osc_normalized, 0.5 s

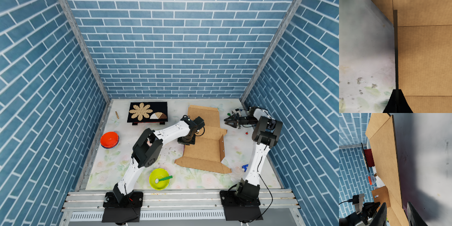R 469 -346 69, 27 85 -45, -16 -42 -89, 30. L 302 -38 73, 17 -1 -98, -18 -98 -3, 2. Camera -135 77 889, 64 -2 -77, -1 -100 1

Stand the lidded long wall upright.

[0.020, 0.053, -0.046, -0.007, 0.005, 0.005, 0.35, 0.000, 0.000, 0.000, 0.000, 0.000, 0.000, 1.00]
